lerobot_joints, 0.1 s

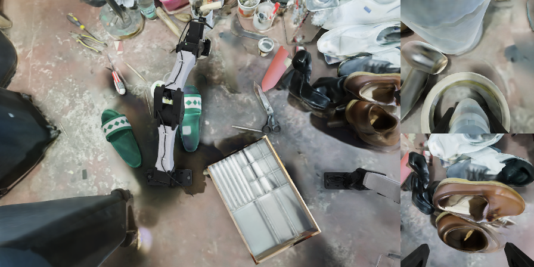R joints -12 77 100 -84 -5 -12, 281 -421 314, 47 1 -88, 2 -100 0, 92. L joints -13 146 123 -33 1 -1, 608 240 31, 54 -13 -83, -23 -97 1, 35. Camera 71 157 1011, 12 9 -99, 1 -100 -9
{"right_j1.pos": -12.1, "right_j2.pos": 77.4, "right_j3.pos": 99.6, "right_j4.pos": -83.9, "right_j5.pos": -5.4, "right_j6.pos": -11.8, "right_grip.pos": 100, "left_j1.pos": -12.7, "left_j2.pos": 145.5, "left_j3.pos": 123.2, "left_j4.pos": -33.1, "left_j5.pos": 0.5, "left_j6.pos": -0.6, "left_grip.pos": 38}

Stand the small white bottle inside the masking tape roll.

{"right_j1.pos": -12.1, "right_j2.pos": 77.4, "right_j3.pos": 99.6, "right_j4.pos": -83.9, "right_j5.pos": -5.4, "right_j6.pos": -11.8, "right_grip.pos": 100, "left_j1.pos": -12.7, "left_j2.pos": 145.5, "left_j3.pos": 123.2, "left_j4.pos": -33.0, "left_j5.pos": 0.5, "left_j6.pos": -0.6, "left_grip.pos": 54}
